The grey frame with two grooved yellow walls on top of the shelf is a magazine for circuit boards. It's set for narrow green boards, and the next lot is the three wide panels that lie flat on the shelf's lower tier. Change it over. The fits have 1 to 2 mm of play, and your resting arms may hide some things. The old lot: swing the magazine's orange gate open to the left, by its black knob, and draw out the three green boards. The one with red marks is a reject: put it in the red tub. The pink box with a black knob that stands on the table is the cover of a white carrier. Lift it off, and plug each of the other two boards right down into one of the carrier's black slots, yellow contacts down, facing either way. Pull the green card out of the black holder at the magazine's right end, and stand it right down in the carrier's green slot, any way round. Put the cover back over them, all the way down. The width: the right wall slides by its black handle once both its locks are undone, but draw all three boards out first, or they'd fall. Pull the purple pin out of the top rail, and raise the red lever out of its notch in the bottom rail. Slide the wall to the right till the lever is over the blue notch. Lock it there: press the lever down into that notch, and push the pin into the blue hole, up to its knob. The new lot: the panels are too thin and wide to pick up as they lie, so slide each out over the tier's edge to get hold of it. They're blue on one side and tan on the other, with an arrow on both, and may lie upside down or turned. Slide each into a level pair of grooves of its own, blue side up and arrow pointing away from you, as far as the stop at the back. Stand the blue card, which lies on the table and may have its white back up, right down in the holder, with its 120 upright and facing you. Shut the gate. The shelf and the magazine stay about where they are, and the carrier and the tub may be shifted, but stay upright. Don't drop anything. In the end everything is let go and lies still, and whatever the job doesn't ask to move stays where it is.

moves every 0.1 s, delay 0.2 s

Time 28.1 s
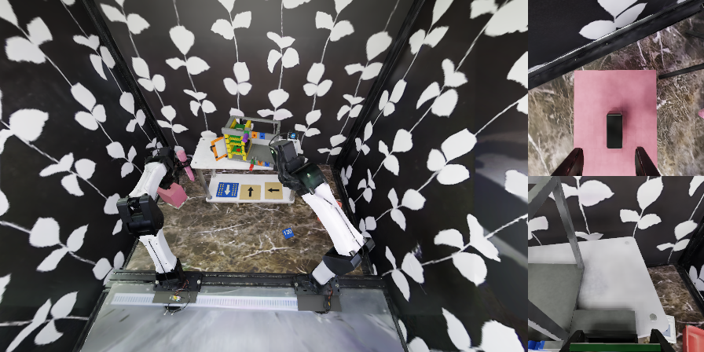C550 R527615375516543589598500482049 L375684388458589519543501590038

L495510504
L496508504
L496508505
L496511504
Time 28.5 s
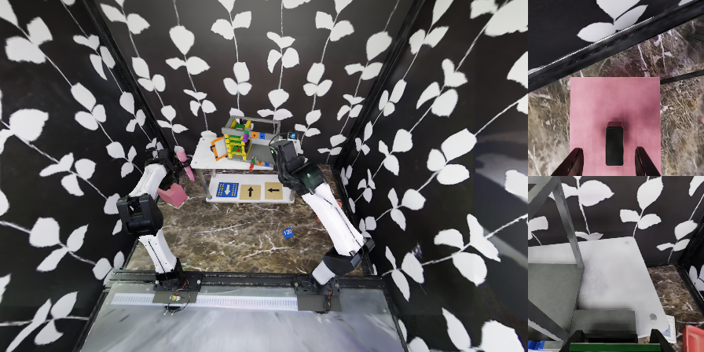C550 R527615375516543589598500482049 L373687389457588520543501590038

L495512504
L496513503
L498510503
L499507502
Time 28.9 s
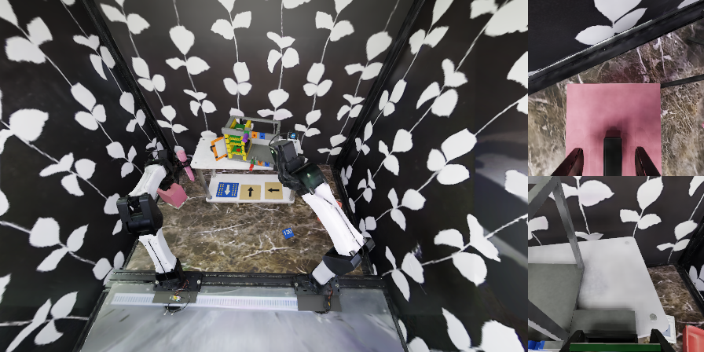C550 R527615375516543589598500482049 L372688390457588520543500590038

L500505502
L501505502
L500505501
L501505501
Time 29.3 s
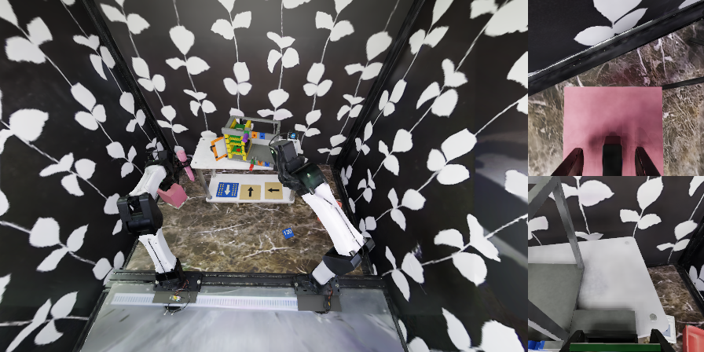C550 R527615375516543589598500482049 L371689390456588521543500590038

L501505501
L501504501
L501502501
hold
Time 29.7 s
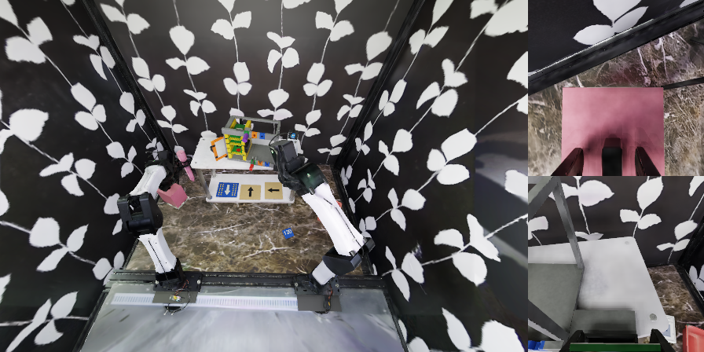C550 R527615375516543589598500482049 L371690390457588520543500590038

hold
hold
L500499500500500500462
L500499500500500500462
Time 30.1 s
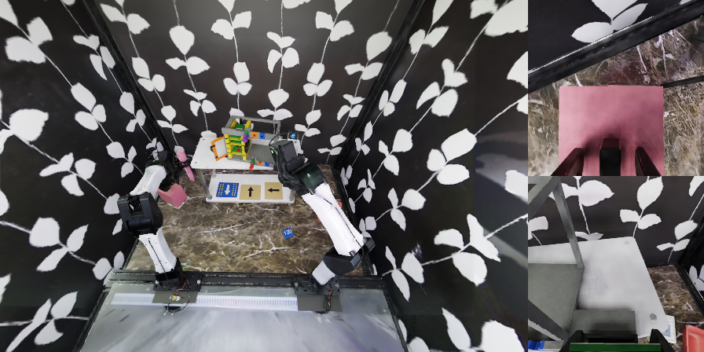C550 R527615375516543589598500482049 L371691391458588520543500590038

L500499500500500500484
L500499499499500500487
L500499499500500500487
L500499499500500500487
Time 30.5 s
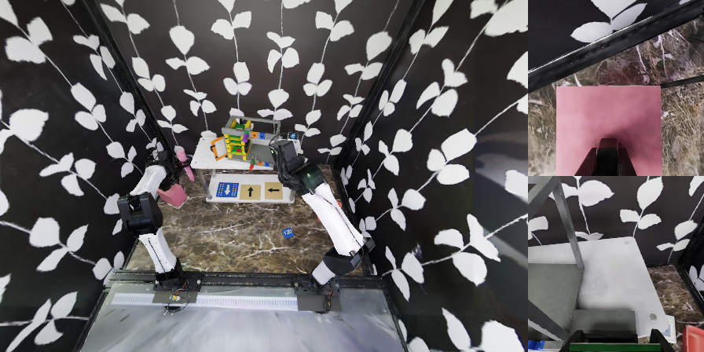C550 R527615375516543589598500482049 L371691391458588520543500590014

L500498496
L501497493
L501496486
L502496479
L503496471
L503497464
L503497459496500500490
L503498457495500500490
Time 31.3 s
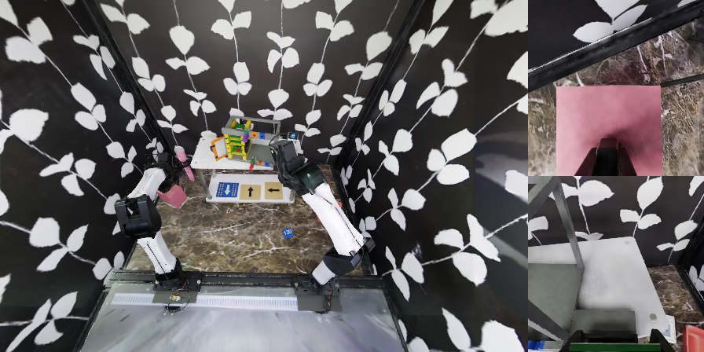C550 R527615375516543589598500482049 L372690388458588524543496590014

L503497457495500500490
L503497459496501501490
L503497467496501501490
L502496472497501501490
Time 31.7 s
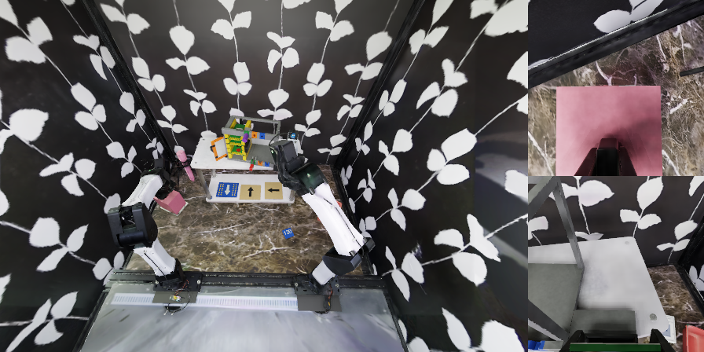C550 R527615375516543589598500482049 L372690378458588523543497590014

L501496476
L501496475
L501496475
L501496479497500501490
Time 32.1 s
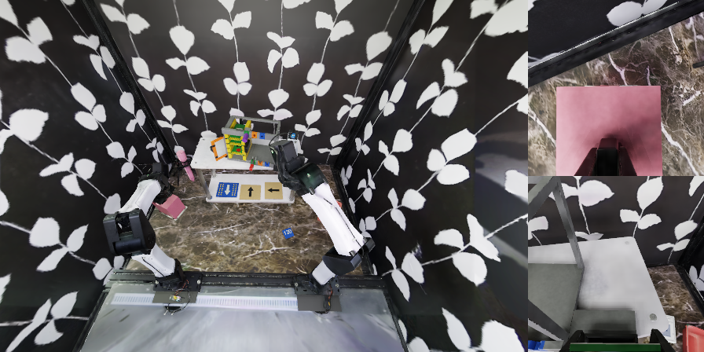C550 R527615375516543589598500482049 L373690372458588523543497590014

L501496480
L501496480
L501496478
L501496478497500501490
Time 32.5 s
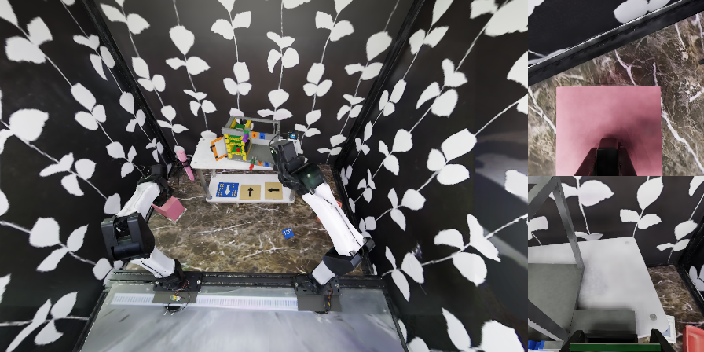C550 R527615375516543589598500482049 L373690369458588523543497590014

L501496482497500501490
L500496485497501501490
L500496486497501501490
L500496486497501501490
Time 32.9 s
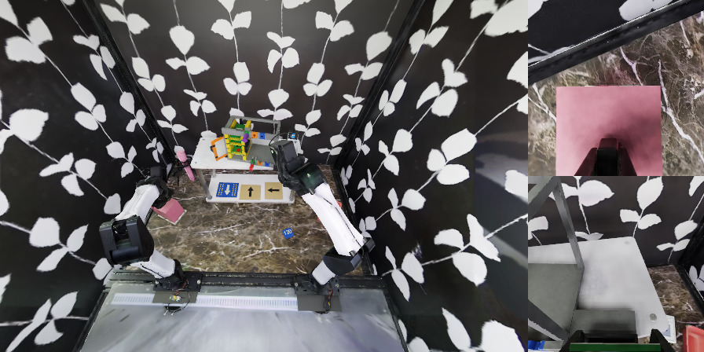C550 R527615375516543589598500482049 L373690367458588523543497590014

L500496487497500501490
L500496489497500501490
L500497492
L499498495
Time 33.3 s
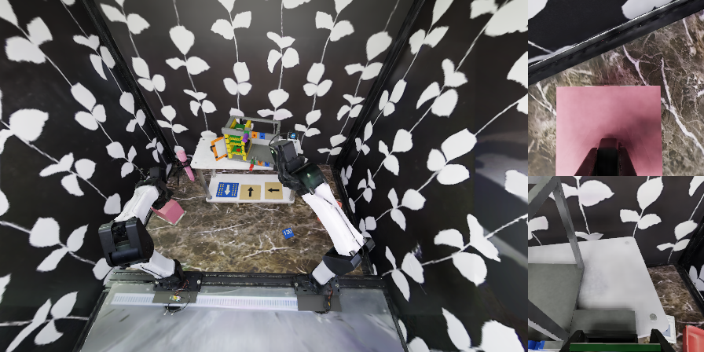C550 R527615375516543589598500482049 L373690365459588522543498590014

L499498498
L498498500
L498499500
L498499500
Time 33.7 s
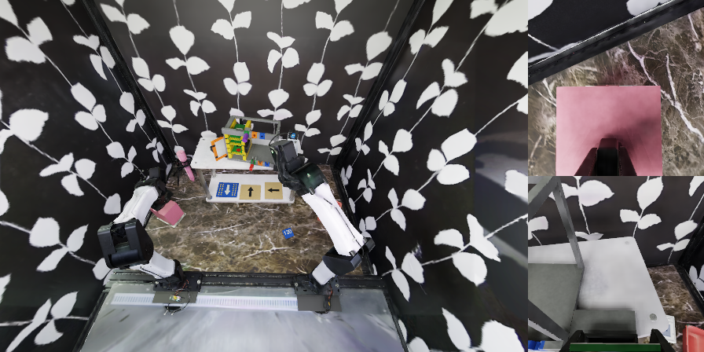C550 R527615375516543589598500482049 L374690363459589521543499590014

L498499501
L498499500
L498499500
L498499500
hold
L498499501
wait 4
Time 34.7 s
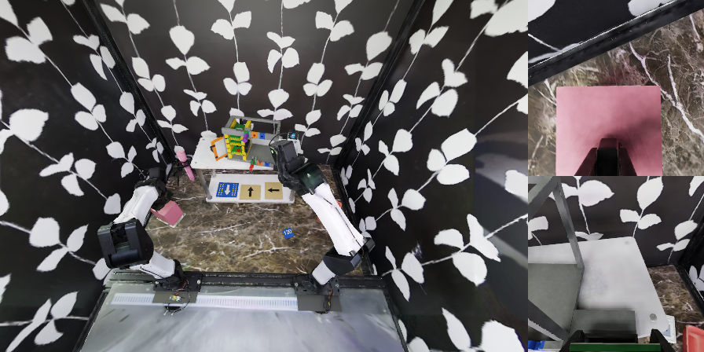C550 R527615375516543589598500482049 L374690363458589520543500590014

L500494502
L500489502
L500482502
L500476502
L498476489501498499490
L496479476501496498490
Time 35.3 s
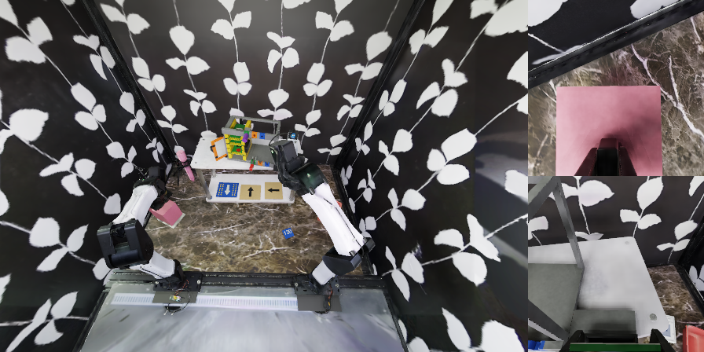C550 R527615375516543589598500482049 L373687362457588519543502590014

L498485480503497497490
L497492477504496498490
L498503473504496497490
L497508473503496497490
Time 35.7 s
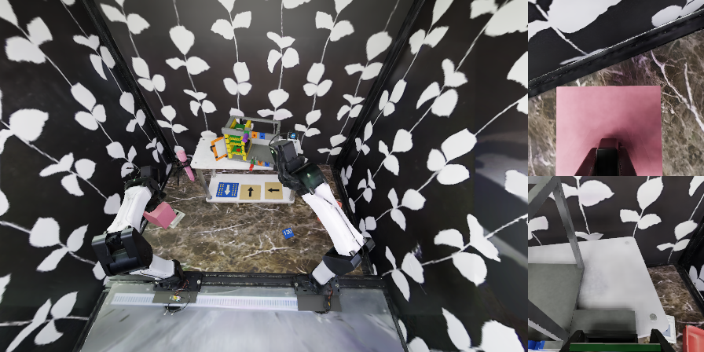C550 R527615375516543589598500482049 L370680355455588515538504592014

L496506473504495497490
L495504475505496497490
L496505476505496497490
L495506475506496497490
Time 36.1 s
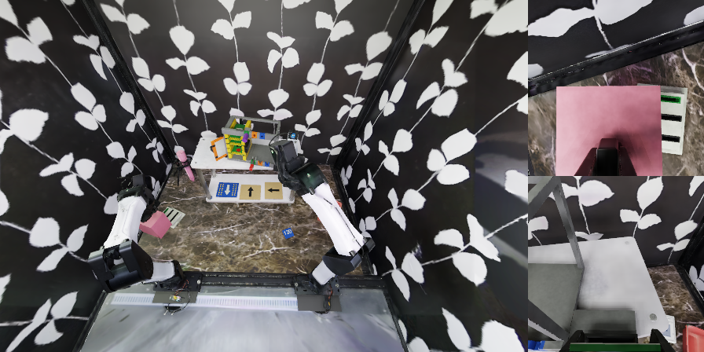C550 R527615375516543589598500482049 L367682342454588510531505595014

L496507478506496497490
L497508481506496497490
L498507488506498497490
L500506498507500496490
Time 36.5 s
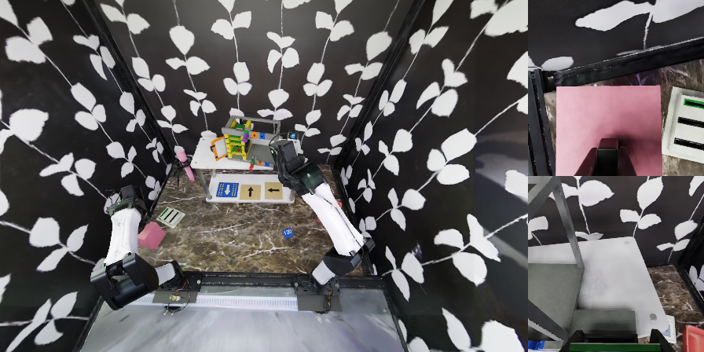C550 R527615375516543589598500482049 L364683329452587505522506597014

L501509506507502496490
L502513511508503496490
L503515514508503497490
L502513517509503497490
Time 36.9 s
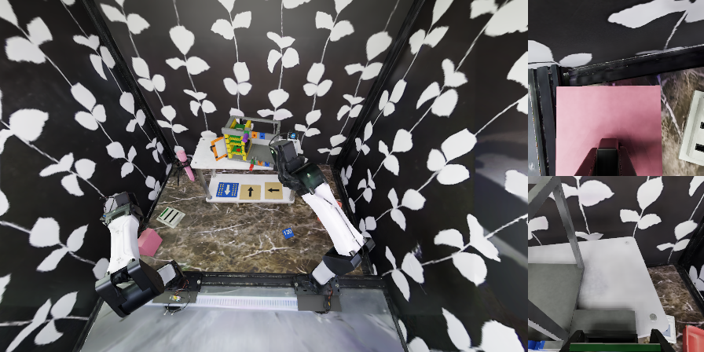C550 R527615375516543589598500482049 L362685322452588502517508598014

L501510519509503498490
L501509520510503498490
L501510519509503498490
L501510519509503498490
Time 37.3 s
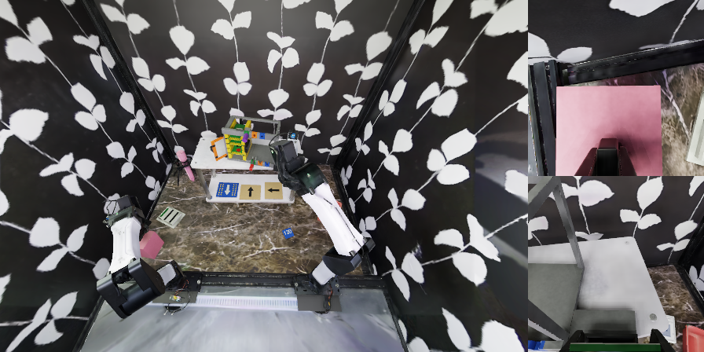C550 R527615375516543589598500482049 L363689321453588501518508598014

L501507519509503498490
L501505519509503498490
L502504518509503498490
L502504518509502497490
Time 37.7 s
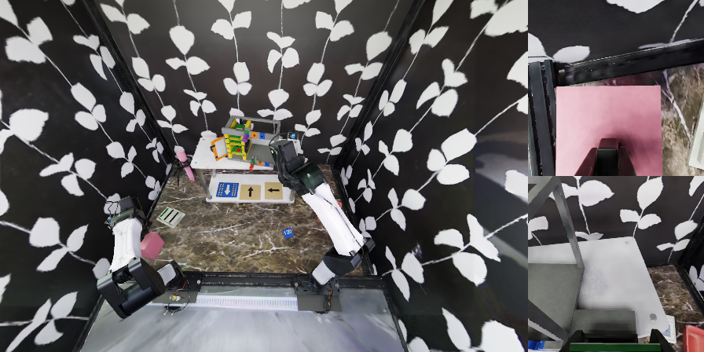C550 R527615375516543589598500482049 L362691321452588502518508598014

L502504518508502497490
L502504518508502497490
L502503516507502497490
L502503512506502497490
